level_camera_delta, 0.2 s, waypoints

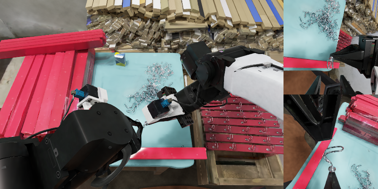R 25 422 152, -74 62 -25, -42 -14 90, 1. L -21 367 111, 44 74 51, 77 -60 21, 33. Camera 569, 0 88 48, 100 0 0

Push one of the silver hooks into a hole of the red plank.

R500499501501500500499 L501502501500500499499
